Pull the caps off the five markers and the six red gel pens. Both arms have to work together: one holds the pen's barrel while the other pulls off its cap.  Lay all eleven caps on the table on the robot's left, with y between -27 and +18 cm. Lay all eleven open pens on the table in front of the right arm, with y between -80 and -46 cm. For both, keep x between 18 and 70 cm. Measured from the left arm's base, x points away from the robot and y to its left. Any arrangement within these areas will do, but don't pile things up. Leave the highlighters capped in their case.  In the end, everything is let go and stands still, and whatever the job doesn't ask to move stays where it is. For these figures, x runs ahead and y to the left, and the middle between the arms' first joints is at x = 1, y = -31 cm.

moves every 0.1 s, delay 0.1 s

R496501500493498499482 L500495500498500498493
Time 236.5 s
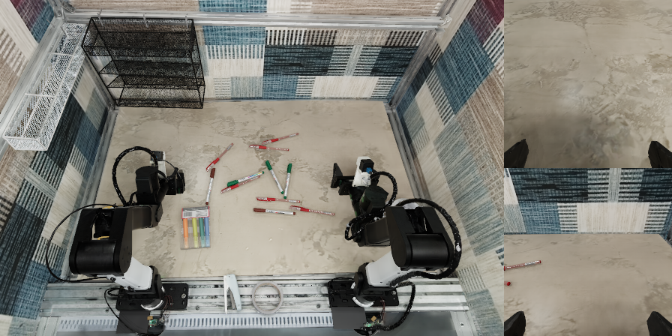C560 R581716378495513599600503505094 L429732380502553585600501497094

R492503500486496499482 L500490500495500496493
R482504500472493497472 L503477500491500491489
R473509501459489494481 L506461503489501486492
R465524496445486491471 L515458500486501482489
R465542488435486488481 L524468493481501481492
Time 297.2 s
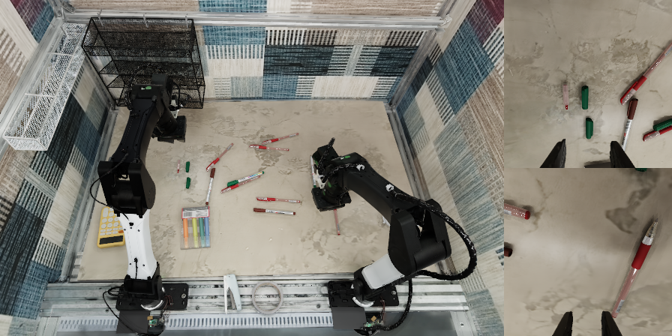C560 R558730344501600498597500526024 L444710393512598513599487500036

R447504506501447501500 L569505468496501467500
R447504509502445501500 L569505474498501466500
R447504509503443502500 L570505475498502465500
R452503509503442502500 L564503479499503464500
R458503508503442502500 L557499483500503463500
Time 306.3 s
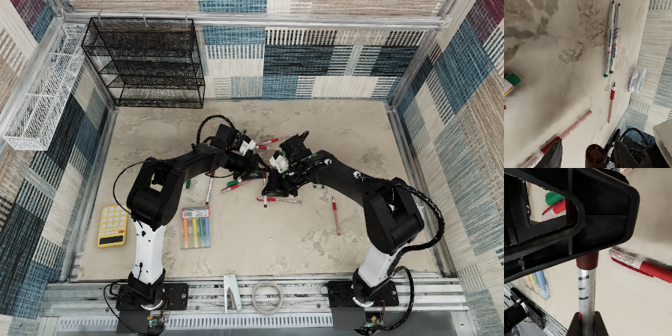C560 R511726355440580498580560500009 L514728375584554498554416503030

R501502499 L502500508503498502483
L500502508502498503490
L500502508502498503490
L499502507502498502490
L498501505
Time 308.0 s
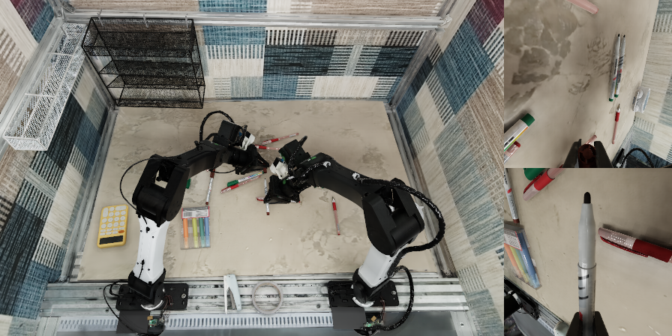C560 R512729347443581489582558500009 L514730387581558509558419504011

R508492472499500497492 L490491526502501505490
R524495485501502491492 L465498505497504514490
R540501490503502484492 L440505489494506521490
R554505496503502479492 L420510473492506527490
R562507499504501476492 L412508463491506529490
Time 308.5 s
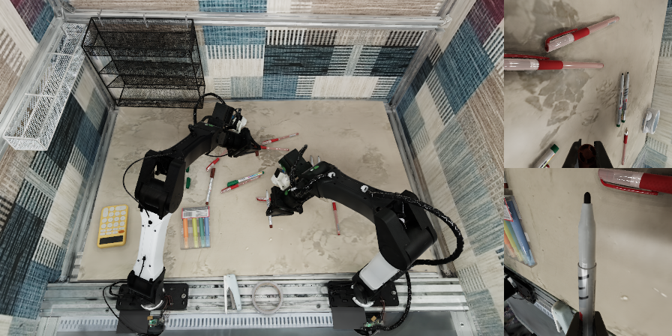C560 R516727338447584487585553500009 L504728399572568515568427502011

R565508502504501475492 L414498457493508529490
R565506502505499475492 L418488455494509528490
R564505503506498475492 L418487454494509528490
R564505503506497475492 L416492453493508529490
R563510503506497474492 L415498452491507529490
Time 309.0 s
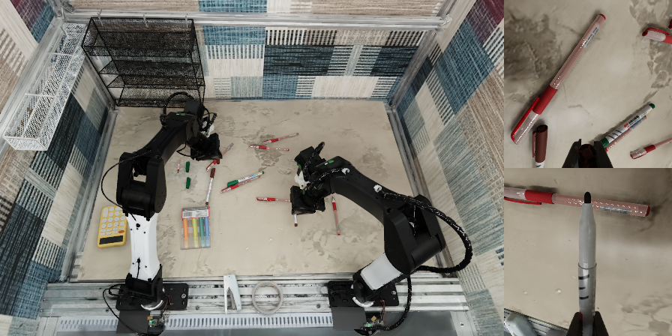C560 R537729341471595493596529497009 L470730391541591509591458504011

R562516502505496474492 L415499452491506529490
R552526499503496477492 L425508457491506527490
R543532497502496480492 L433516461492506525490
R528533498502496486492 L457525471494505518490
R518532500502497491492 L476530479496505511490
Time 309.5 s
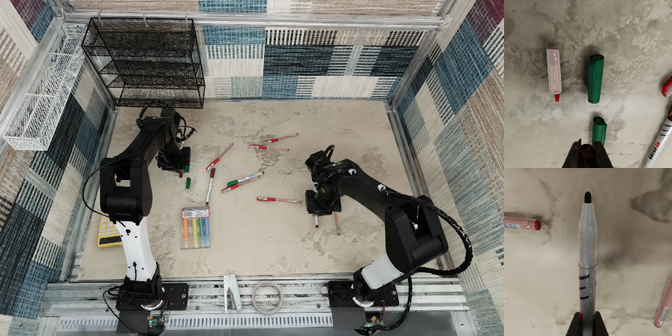C560 R554737342495600496600505499009 L439736380506600500600494504011

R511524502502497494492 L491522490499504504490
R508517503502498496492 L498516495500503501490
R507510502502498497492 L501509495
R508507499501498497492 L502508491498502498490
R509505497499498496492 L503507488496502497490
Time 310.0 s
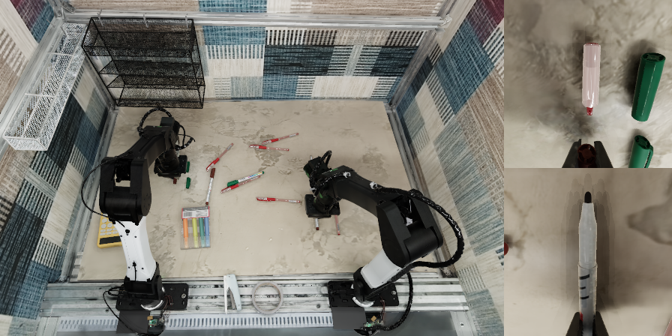C560 R555743343497600499600503500009 L435742379498600502600502502011

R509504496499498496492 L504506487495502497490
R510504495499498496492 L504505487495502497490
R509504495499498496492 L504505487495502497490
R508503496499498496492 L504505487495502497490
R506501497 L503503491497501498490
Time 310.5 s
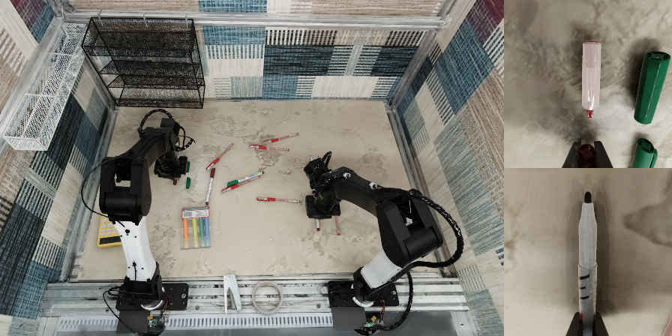C560 R556744343499600499600501501009 L435744378498600501600502501011

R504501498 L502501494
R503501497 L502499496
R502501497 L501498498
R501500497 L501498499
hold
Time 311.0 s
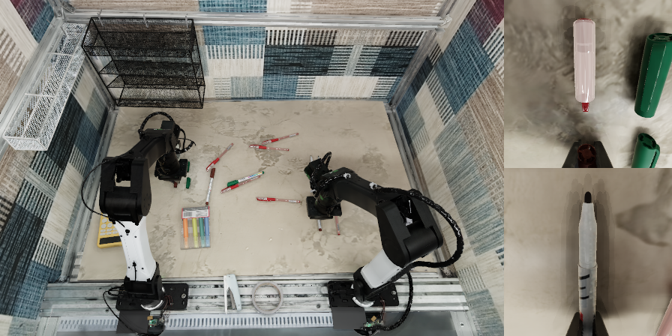C560 R557745342501600499600499502009 L435745376499600499600501500011

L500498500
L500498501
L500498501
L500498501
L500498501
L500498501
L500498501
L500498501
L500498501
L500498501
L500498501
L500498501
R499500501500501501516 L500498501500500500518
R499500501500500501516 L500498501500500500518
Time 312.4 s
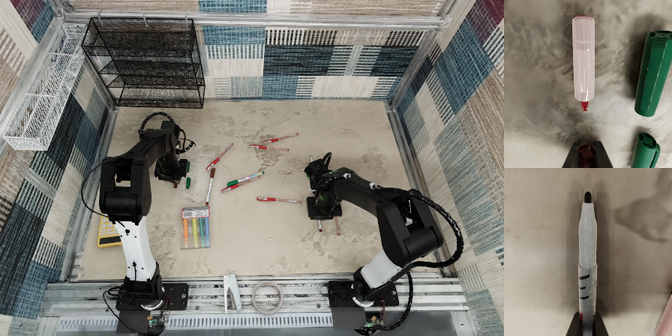C560 R557745342502600498600498502010 L435745376499600498600501500013

R499500501500500501513 L500498501500500500515
L500498502
L500498502
L500498503
L500498503
L500499503
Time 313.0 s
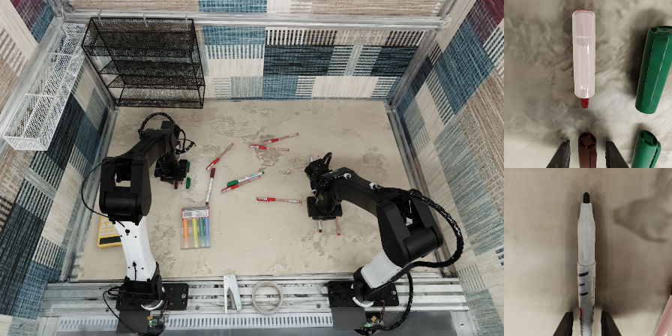C560 R558745342501600498600499502023 L435744376499600498600501500028

R499490501 L500480503503500500500
R500480501 L500461504505500500500
R499467501 L500435505508500499500
R499455503 L500418505510500499500
R496458504 L500430499506500499500
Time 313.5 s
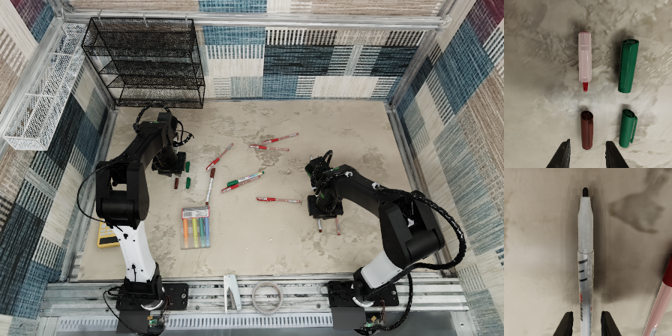C560 R557740342501600497600499502023 L435731379500600505600500500028

R494466502 L501450492
R486480503498494499500 L515474486494500495500
R479487506498488499500 L529486485492500490500
R472495510498474499500 L542494488492500482507
R470500512499464499500 L553501490493501477507
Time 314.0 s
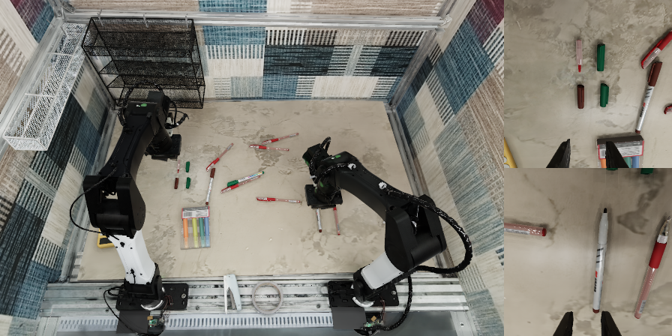C560 R553730346500600499600500508023 L439710378505599511600495500030

R470503513499456499500 L557507492494500473508
R469503514500451499500 L559511494494500472500
R469503516500449500500 L560513495494500471505
R469504515500447500500 L561512496496500470500
R469504515500447500500 L561511498497500469500
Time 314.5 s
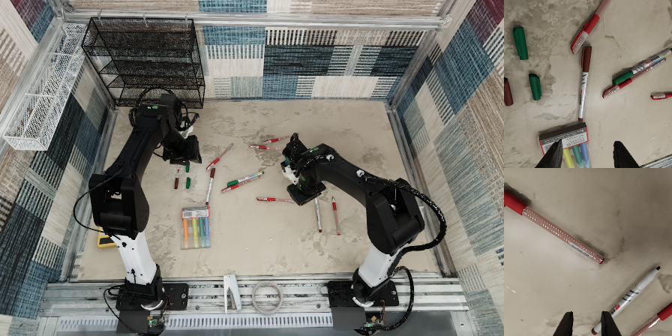C560 R541731352501600498583500556023 L458711375533594504594467500041

R470505514500446500500 L560509499497500469500
R473504512500446499500 L555503502499501469500
R477504510500447499500 L549500503500501468500
R483502506500455499500 L538499503500501473500
R488502504500463499500 L529499502500501477500
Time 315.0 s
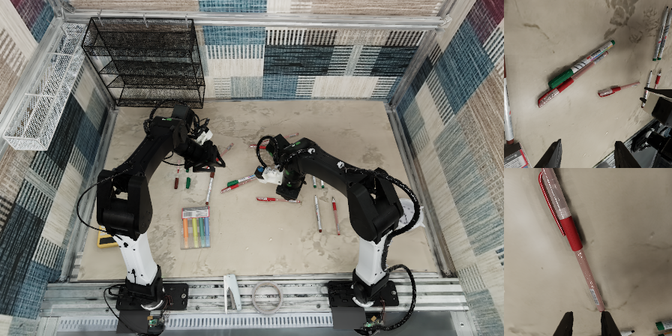C560 R531733358501600499535501594023 L476715373562578500578438503042

R493501501499476499500 L520497503501501484500
R496501500499485498500 L514498502501501489500
R497501499499491498500 L510499501500501493500
R497501499499494499500 L508501500500501495500
R497501499500496499500 L506502499500501496500
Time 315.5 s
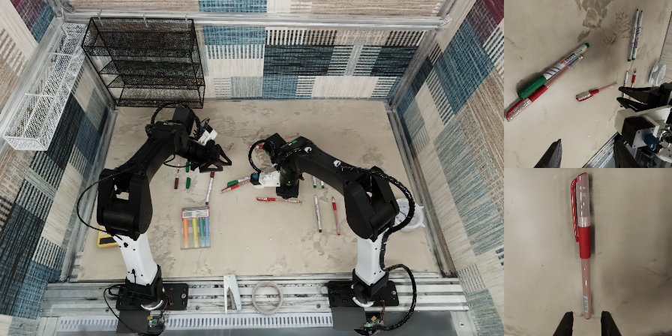C560 R529734359501600499512501599023 L481714374572569501569428503042

R496501499500497499500 L506503498500501496500
R497501499 L505503498499501497500
R498501500 L503501499
hold
hold
